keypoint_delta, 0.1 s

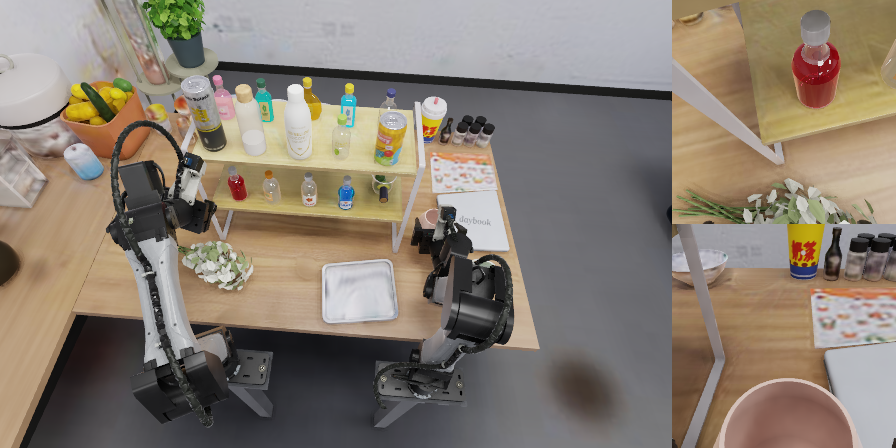R 287 818 561, 4 23 97, 100 -1 -4, 92. L -280 649 485, 10 68 72, 96 13 -26, 61. Camera 932, 2 83 56, 100 -3 0

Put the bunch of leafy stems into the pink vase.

R502479480491527489500532492 L489504503504523462528514492
